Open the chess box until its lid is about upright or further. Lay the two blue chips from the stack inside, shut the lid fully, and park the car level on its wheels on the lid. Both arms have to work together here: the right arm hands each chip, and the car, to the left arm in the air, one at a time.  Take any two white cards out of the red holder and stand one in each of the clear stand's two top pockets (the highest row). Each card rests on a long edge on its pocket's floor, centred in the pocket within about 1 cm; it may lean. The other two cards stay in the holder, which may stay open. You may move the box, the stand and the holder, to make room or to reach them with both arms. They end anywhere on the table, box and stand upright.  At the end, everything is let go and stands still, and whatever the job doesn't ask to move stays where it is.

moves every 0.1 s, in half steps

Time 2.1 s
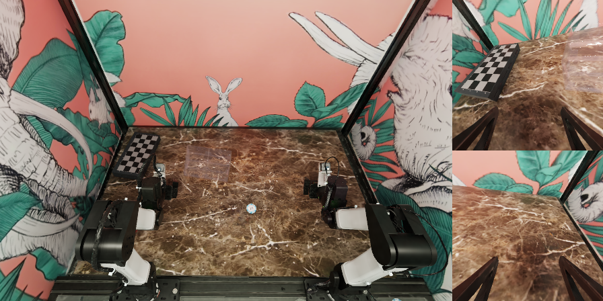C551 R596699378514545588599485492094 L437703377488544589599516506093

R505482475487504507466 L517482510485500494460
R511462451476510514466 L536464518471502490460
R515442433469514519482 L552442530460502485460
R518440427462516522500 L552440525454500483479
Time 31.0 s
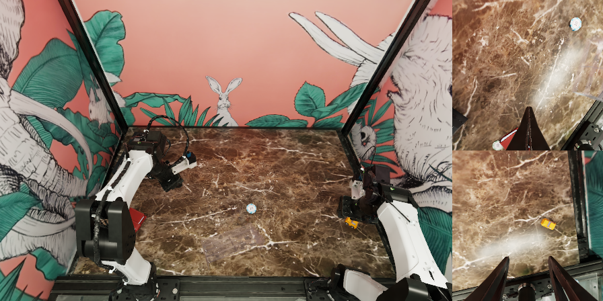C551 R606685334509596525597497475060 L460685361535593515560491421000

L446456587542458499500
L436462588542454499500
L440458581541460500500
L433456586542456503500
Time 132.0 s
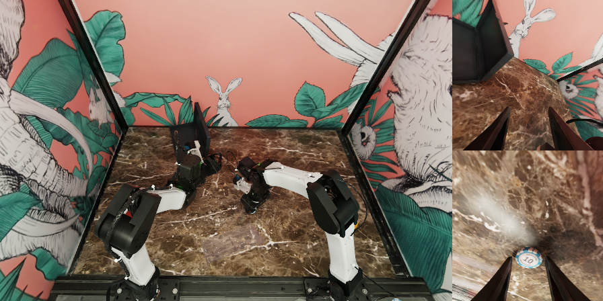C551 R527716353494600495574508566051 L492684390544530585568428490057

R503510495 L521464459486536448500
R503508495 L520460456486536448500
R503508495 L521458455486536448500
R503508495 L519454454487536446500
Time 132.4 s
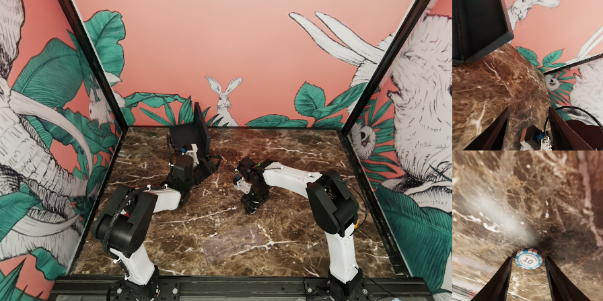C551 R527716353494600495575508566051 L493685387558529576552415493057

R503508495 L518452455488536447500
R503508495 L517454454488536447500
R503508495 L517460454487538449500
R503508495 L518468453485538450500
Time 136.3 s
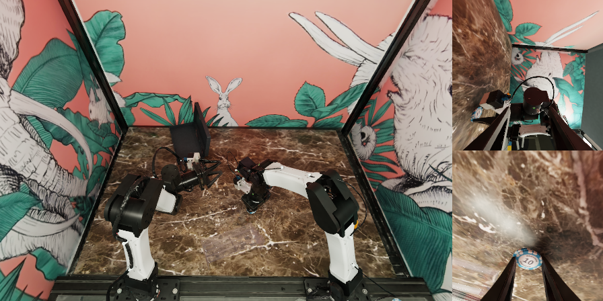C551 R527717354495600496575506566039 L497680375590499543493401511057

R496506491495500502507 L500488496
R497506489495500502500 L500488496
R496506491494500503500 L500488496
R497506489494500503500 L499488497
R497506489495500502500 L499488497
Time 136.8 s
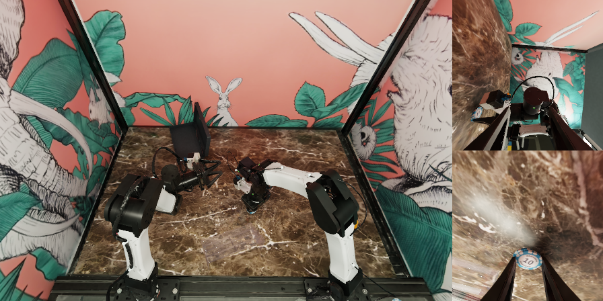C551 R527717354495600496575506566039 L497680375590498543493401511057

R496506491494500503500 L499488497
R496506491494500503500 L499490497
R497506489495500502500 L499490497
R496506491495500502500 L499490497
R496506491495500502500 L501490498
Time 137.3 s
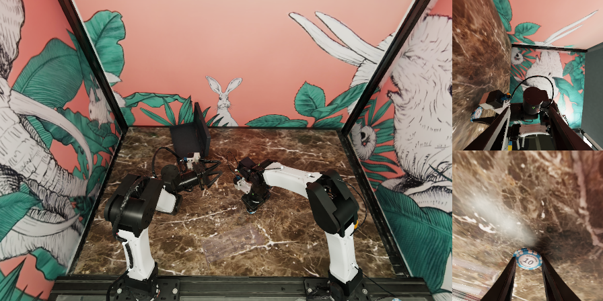C551 R527717354495600496575506566039 L497679375590498543493401510057

R496506491494500503500 L501492498
R496506491494500503500 L501492498
R497506489495500502500 L501490498
R496506491495500502500 L501492498
R496506491495500502500 L501492498
R497506489495500502500 L501492498
R496506491494500503500 L501492498
R498484492496500502500 L501492498
R498460495 L501492498
R498438499497500501500 L501492498
R497418505500500500500 L500494500
R493410521515496513500
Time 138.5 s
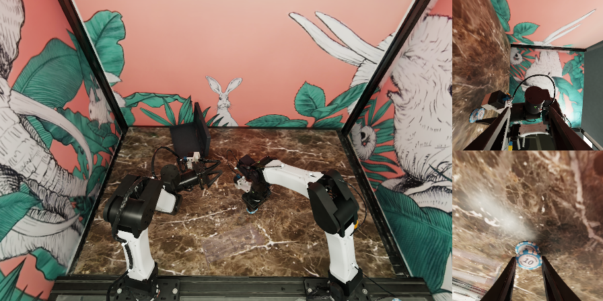C551 R527713353497600494575506566039 L497678375590497542493401509057

R492412526526492524500
R497414530535488531500
R487410543544484541500
R482410556549482544500
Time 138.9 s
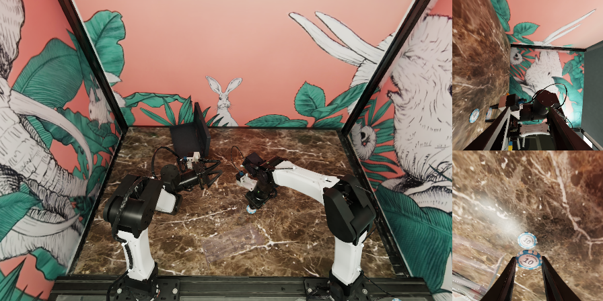C551 R529707353489599501572507569039 L497678375590497542493401509057

R477412561550482546500
R474412563551480547500
R472410562553480548500
R469406563555478549500
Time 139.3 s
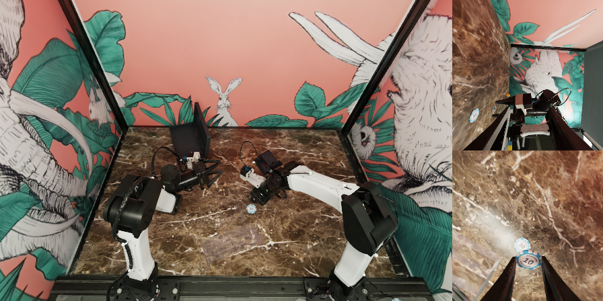C551 R529701357470594518566507575039 L497678375591497542493401509057

R465402563556478548500
R461398565558478549500
R457396563558478549500
R457396560555480554500
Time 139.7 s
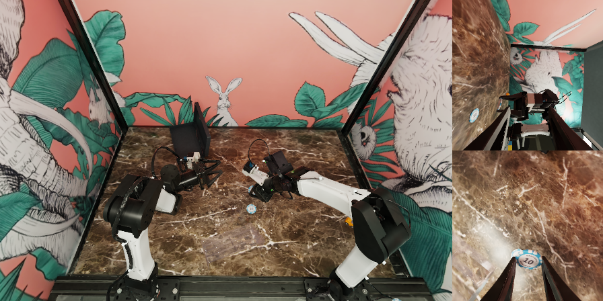C551 R527696362452583530559504581039 L497678374591497542493401509057

R455392560553480557500
R451388558551480561500
R448384556550480563500
R444382554550480563500
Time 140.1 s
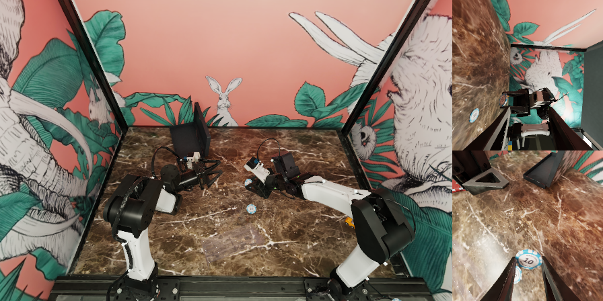C551 R524691367433565537552506585039 L497678374591497542493401509057

R444386551548480562500
R446396550545482562500
R448402547543482561500
R452398544543482561500
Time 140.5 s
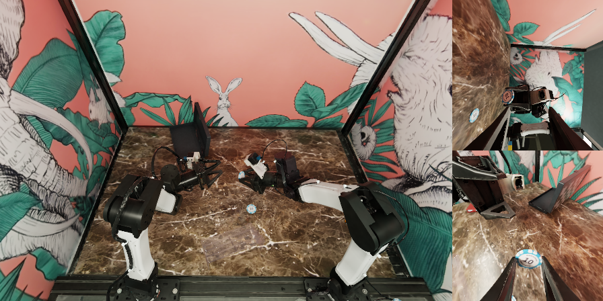C551 R518687372418542538545507589039 L497678374591497542493401509057

R455390543546484561500
R464394535541488549500
R472402525535492536500
R478410519529494526500
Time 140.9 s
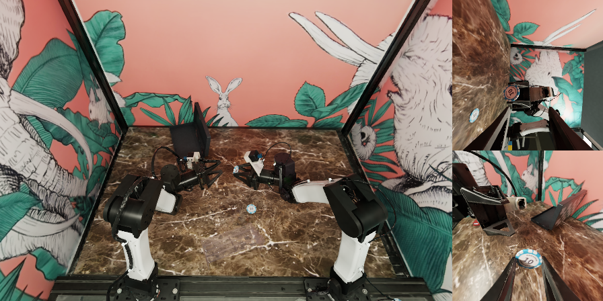C551 R514684375410524538540507591039 L497678374591497542493401509057

R479418520525496521500
R480428523524496518500
R482432520522496515500
R487432515520498514500
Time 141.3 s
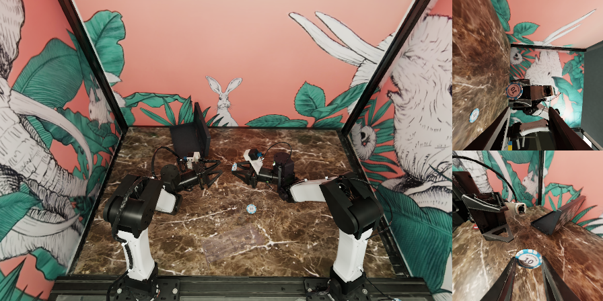C551 R512682376409519538539507592039 L497678374591497542493401509057

R490432513521498512500
R492432514521498512500
R492434514519498511500
R493436512519498511500
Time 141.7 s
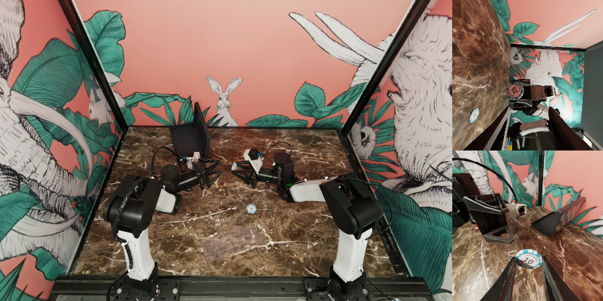C551 R512682376409518537539506592039 L497678375591497542493401509057

R493436512519498511500
R493438512519498511500
R493438512519498511500
R493438512519498511500
R493440512518498508500
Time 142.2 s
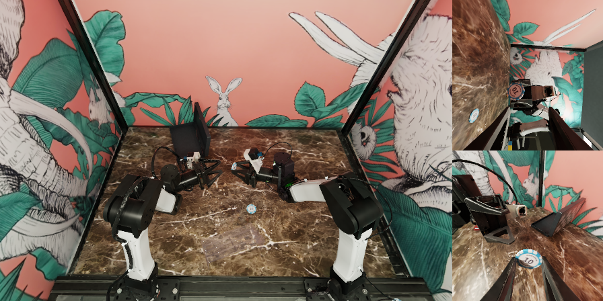C551 R512681376409517537539506592039 L497678375591497542493401509057

R493440512518500508500
R493440512518500508500
R493440512518500508500
R495440513518500508500
R495440513518500508500
R496444511518500508500
R497448510516500509500
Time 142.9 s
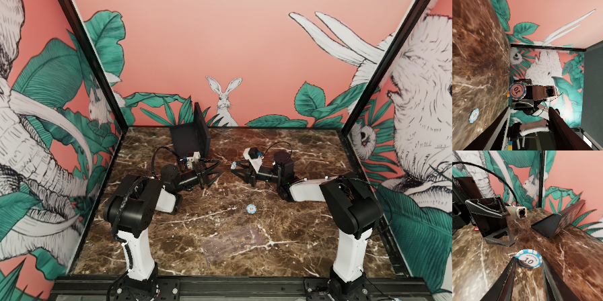C551 R511680377409516537539506592039 L497678375591497542493401509057

R497450510516500509500
R497450510517500507500
R497452510515500506500
R497454510514500508500
R497454510514500508500
R497454510514500508500
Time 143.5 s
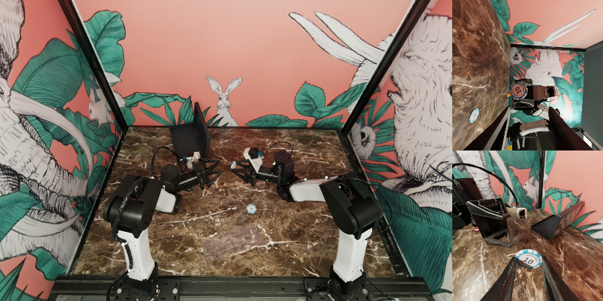C551 R511680377409515538539505592039 L497678375591497542493401509057

R497454510514500508500
R497456510512500507500
R498460508513500505500
R499466506510500503500
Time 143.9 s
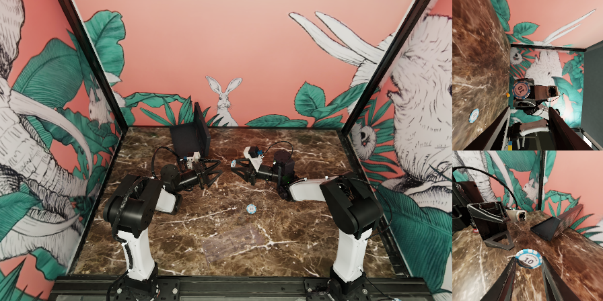C551 R511678377408514538539504592039 L497678375591497542493401509057

R500466504509500505500
R500466504509500505500
R500468504510500503500
R500468504509500505500
R500468504509500505500
R500466504509500505500
R500468504509500505500
R500468504510500503500
R500468504510500503500
R500468504509500505500 L506500501
R500466504509500505500 L513502505
R500468504510500503500 L517502507
R500468504510500503500 L518504508
R500468504509500505500 L518510505
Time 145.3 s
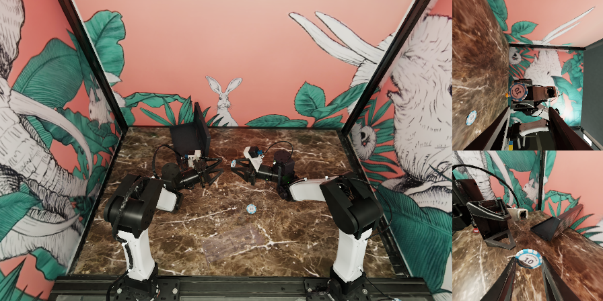C551 R511678377408514538539504592039 L498676375591496541492401508057

R500468504509500505500 L518516508
R500468504510500503500 L518518513
R500468504510500503500 L516518512
R500468504510500503500 L511516509
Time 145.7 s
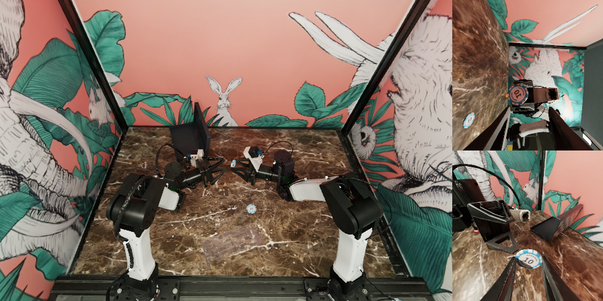C551 R511678377408514538539504592039 L500677376591496541492401508057

R500468504509500505500 L506516506
R500468504509500505500 L504514505
R500468504509500505500 L504514505
R500470504509500505500 L504514505
R500470504510500503500 L504514505
R500470504510500503500 L504514505
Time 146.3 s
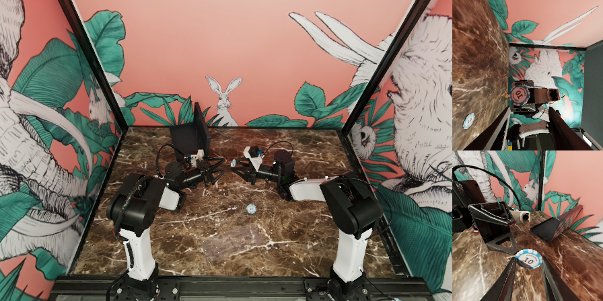C551 R511678378408513538539503592039 L500677376591497542492401509057

R500470504507500504500 L504512505
R501472503507500504500 L505510503
R501472503507500504500 L505510503
R501472503507500504500 L503510502
R501472503507500504500 L503508502
R501472503507500504500 L503508502
R501474503507500504500 L503508502
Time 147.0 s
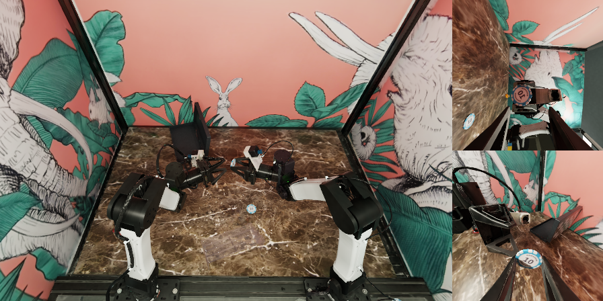C551 R511677378408513538539502592039 L501678376591497542492401509057

R501476503507500504500 L503508502
R502480501 L503508502
R502486501 L503508502
R503488499 L503508502
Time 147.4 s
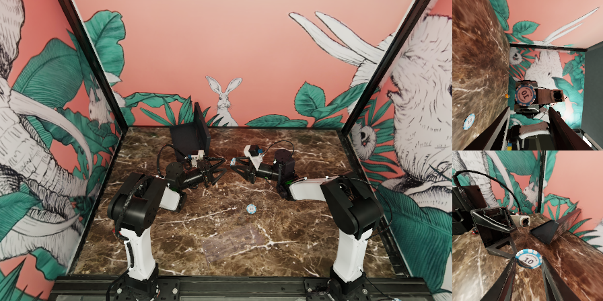C551 R511676378408511538539501592039 L501678376591497542492401509057

R501488498 L501506503
R503488499
R503490499
R503490499
R501490498
R501490498
R503490499
R503490499
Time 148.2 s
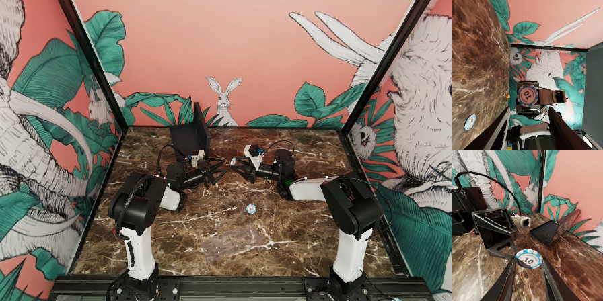C551 R511675378408511538538501592039 L501679377591497542493401509057

R503490499
R503490499
R503490499 L511500504
R501492498 L521498507
R500494500 L529498510
R500500500 L528500507
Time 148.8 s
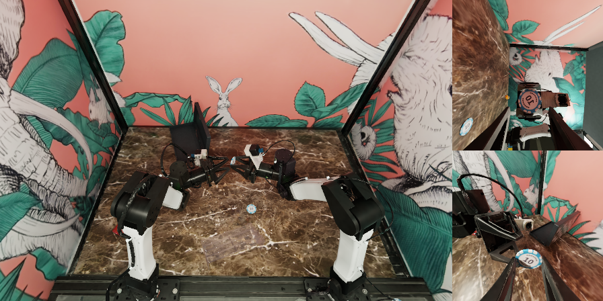C551 R511674378408510538538500592039 L504678378591497542493401508057

L523502508
L513506505
L513504505
L513504505
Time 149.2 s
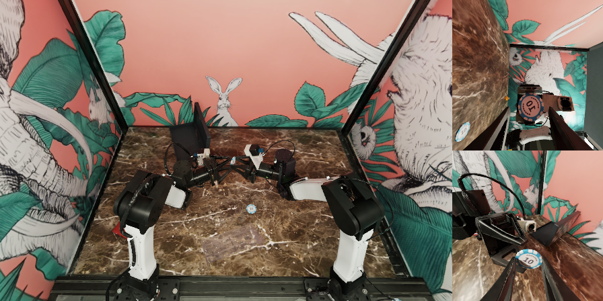C551 R511674378408510538538500592039 L507678379591497542493401509057

L518502505
L518502505
L512502502
L506502501
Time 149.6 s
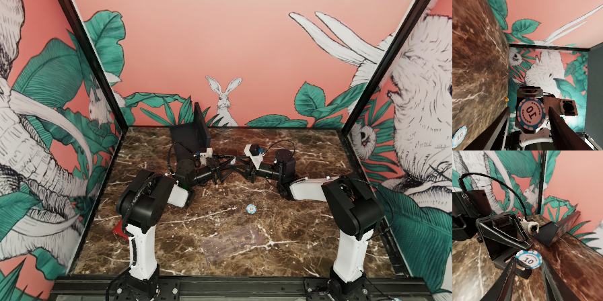C551 R511674378408510538538500592039 L509678380591497542493401509057

hold
hold
hold
L503500499500500500495
L503500499500500500495
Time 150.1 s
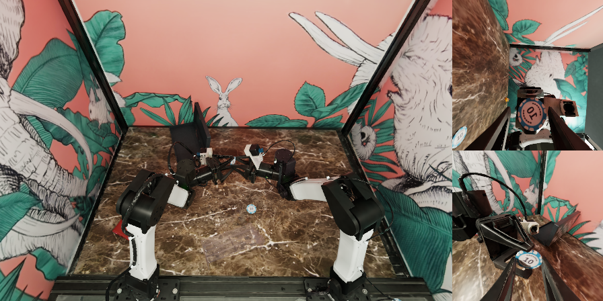C551 R511674378408510538538500592039 L509678380590497543493401509056

L503500499500500500494
L501500498500502500494
L501500498500502500494
L501500498500502500494
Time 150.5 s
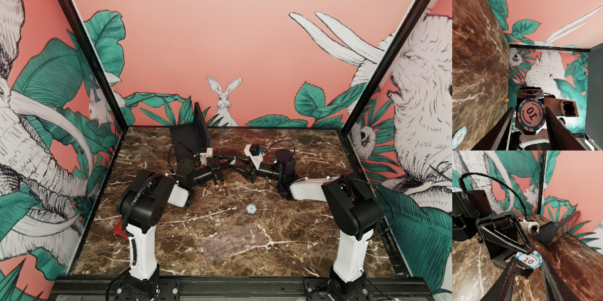C551 R511674378408510538538500592039 L509678380590497543493401509047

L501502498500502500494
L501502498500502500494
L501504498500502500494
L500504496497502501494
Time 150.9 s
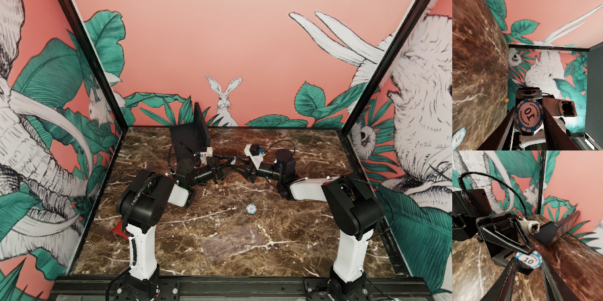C551 R511674378408510538538501592039 L509678380590496543492401508039

L500508496497502501494
L500508496497502501495
L500508496497502501495
L500506496497502501507
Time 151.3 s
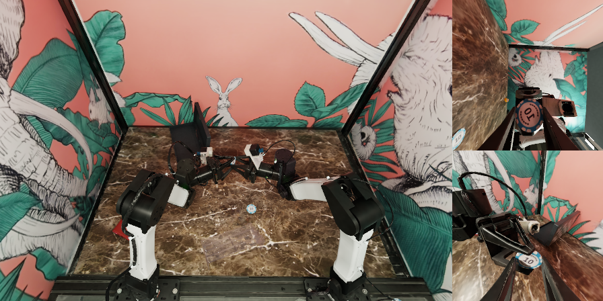C551 R511674378408510538538501592039 L509678380590496543492401508038

L500506496
L500508496
L500506496
L499506497
L499506497
L499506497
L499506497
L499508497
L499506497
L499506497
L499506497
L499506497
R500500500501500498521 L499506497
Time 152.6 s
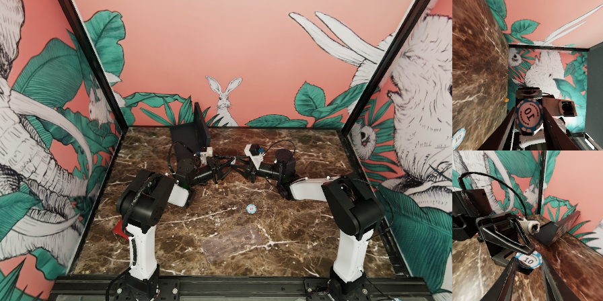C551 R511674378408510538538501592043 L509678380590497543492401508038

R500500500501500498521 L499506497
R500500500500500500513 L499504497
hold
L500500496
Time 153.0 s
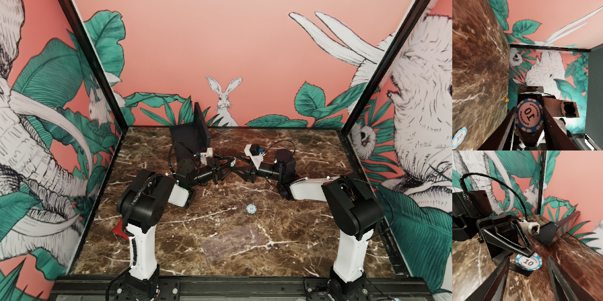C551 R511674378408510538538500592059 L509679380590498543493401509038

hold
hold
hold
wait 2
L500496500
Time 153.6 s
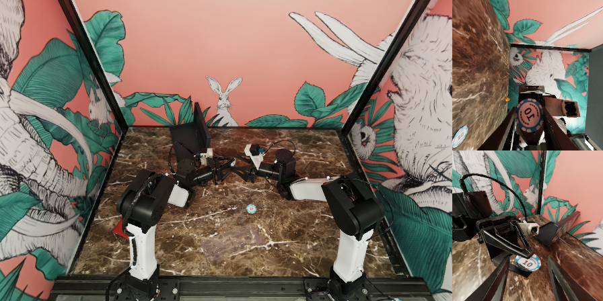C551 R511674378408510538538500592059 L509679380591498542493401510038

L500496500
L500494500
L500494500
L500496500
L500494500
L500494500
L500496500
L500496500
R526500490 L500494500
R556496479 L500496500
R567500467495502493495 L500496500
R566492464496504486495 L500494500
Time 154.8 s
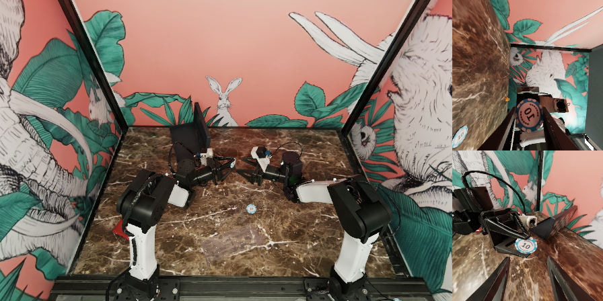C551 R518675376409513540540502591056 L509679380591498542493401510038

R544496463490506476494 L484498507508492514500
R532516463483508465500 L468502516515484527500
R529540466475512458500 L456502521520478539500
R529554468469516453500 L445494529526474544500
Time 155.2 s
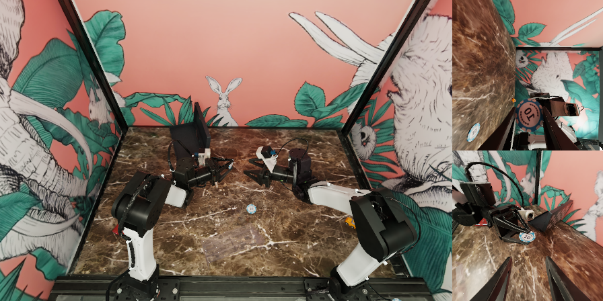C551 R523673371413527542544502590052 L506681380589506546504400505038

R528556470469518450500 L440496533526472547500
R528548470471518449500 L440508533524470550500
R531542469473518450500 L440514533523470552500
R534542469473518450500 L437510534523470552500
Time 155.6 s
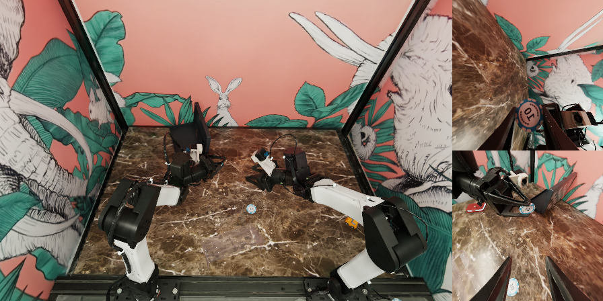C551 R525678368423548543550503586052 L500681384581517556523403497038

R536542470472520448500 L436506535525470553500
R537542468472520448500 L435500537526470551500
R535540467474520449500 L437496538528470552500
R535540467474520449500 L437492542530470553500
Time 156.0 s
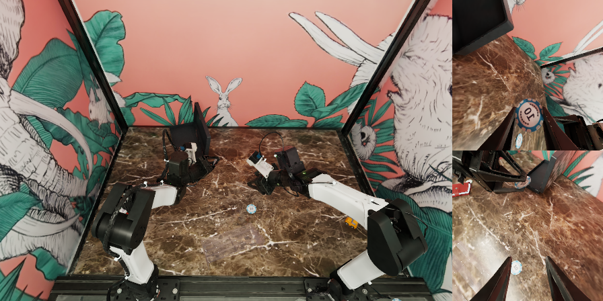C551 R527683365442571541558501581052 L491686387566531568549413493038

R533546466470518451500 L432492551522472554500
R531554465466520451500 L424492561515476555500
R529566461460520452500 L420494572507478557500
R526572455460520452500 L419506574500480557500
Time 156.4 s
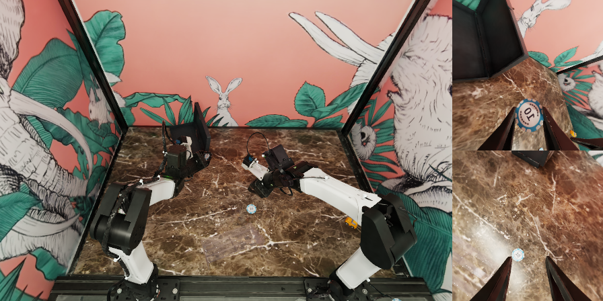C551 R527689362461586533564499577052 L483685395550541576569428493038

R524552465470516464500 L441516552495486545500
R521548466471516465500 L442536545488486546500
R517548466470516464500 L437544547484486548500
R511538472476514470500 L446528543489488540500
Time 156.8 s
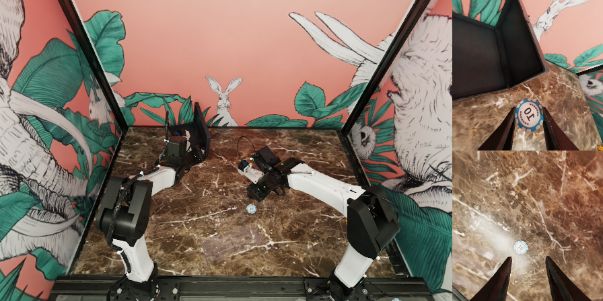C551 R527695359475594523568500573052 L476689403537553576582443500038

R511546465472514468500 L438524548490486542500
R514548462468516463500 L435526550487486548500
R512536470476512470500 L446518543489488540500
R515542465473512466500 L438522545490486542500
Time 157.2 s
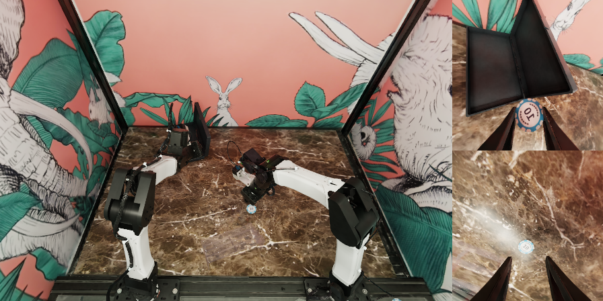C551 R525702356488598512571500570052 L470693411523562575591459506038

R519544458468514463500 L431528544487484548500
R513534468474512469500 L441520540489486540500
R518526471482508476500 L434522543489486544500
R526512474488506481500 L427524544487484548500
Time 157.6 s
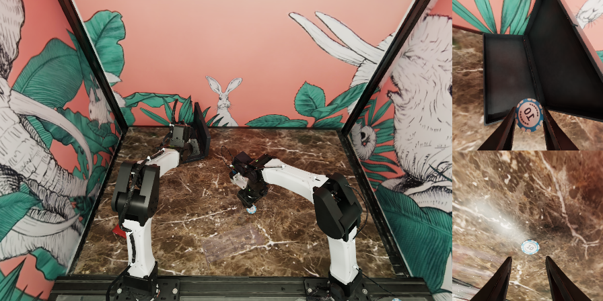C551 R523707355497600504574500567052 L465697416510568572596474511038

R522502481492504486500 L438514541489486540500
R518502485494502490500 L439524539490486538500
R516502488496502491500 L441532536489488535500
R516504488496500491500 L451524530491490527500
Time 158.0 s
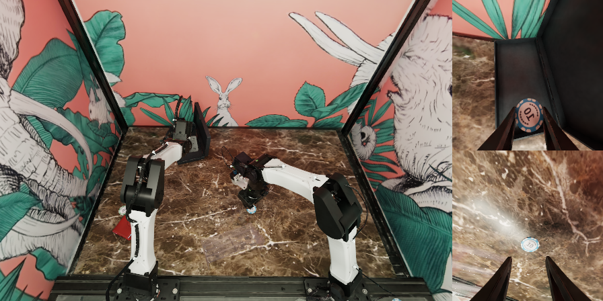C551 R524707354498600502575500566052 L459703425494572569598491517038

R516504488496500491500 L457528527494492519500
R516504488496500491500 L462526522497494514500
R516504488496500491500 L468520528500494512500
R516504488496500491500 L472520525501494510500
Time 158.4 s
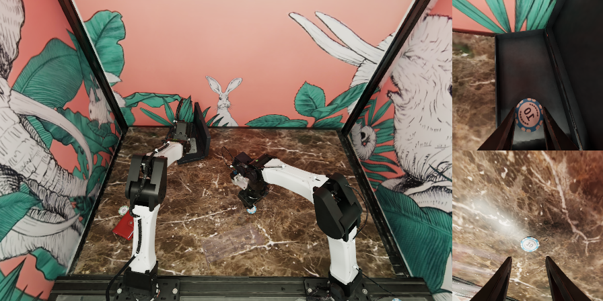C551 R525707354499600502575499566052 L456710427490574566598497518038

R513502489496500491500 L476512526503494506500
R509502492497500494500 L478502527506496506500
R506502494 L480496528509496505500
R502502497 L481492526509496505500
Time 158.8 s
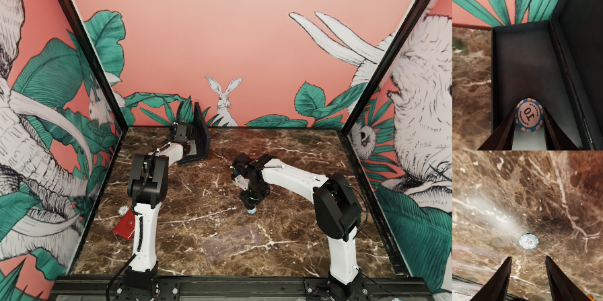C551 R526707353502600501575498566052 L455714428489575565598498518038

R502502497 L483494522507496504500
R502502497 L484496521507496504500
R499502497 L485498519507496504500
R500502496 L485494519507496504500
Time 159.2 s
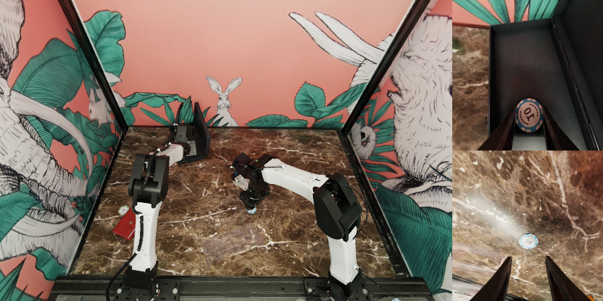C551 R526707353502600501575498566052 L455716429489574566598498518038

R500502496 L484492516506496506500
R501502498 L485488514504496505500
L483488513504496505500
L485486514504496505500
L485488514504496505500
L483486513504496505500
L483486513504496505500
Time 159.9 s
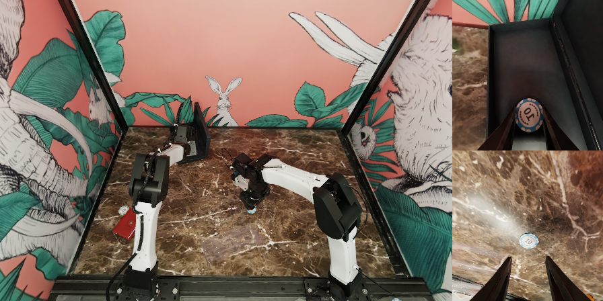C551 R526707353502600501575498566052 L455716430489574566598498518038

L483486513504496505500
L486486513504496505500
L483486513504496505500
L485488510504496505500
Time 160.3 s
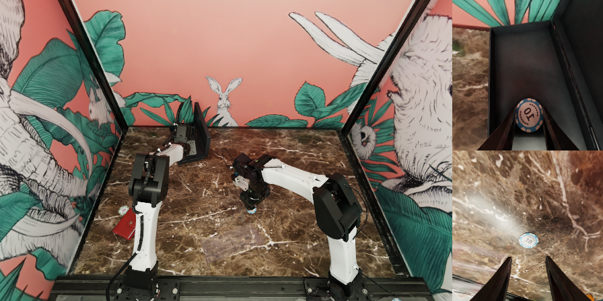C551 R526707352502600501575498566052 L455716430489574567598498518038

L486492508504496505500
L488492509502496504500
L489492507502496504500
L489492507502496504500
L489492507
L489492507
L489492507
L489492507
